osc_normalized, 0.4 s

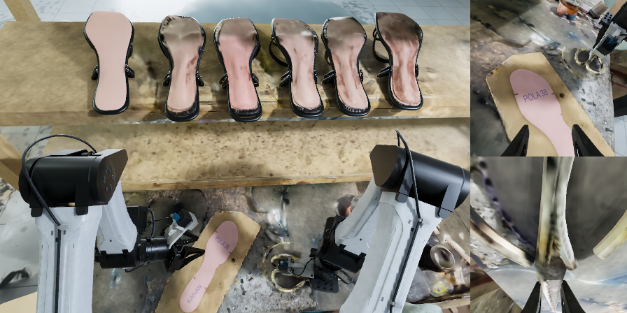R 173 -311 30, -5 -16 -99, 97 -26 0, 21. L 274 25 95, 13 -85 -51, -90 -32 30, 46. Camera 62 -7 815, 56 -12 -82, -11 -99 7

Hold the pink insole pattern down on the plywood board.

[0.004, 0.020, -0.050, 0.035, -0.008, 0.008, 1.00, 0.000, 0.000, 0.000, 0.000, 0.000, 0.000, -0.01]
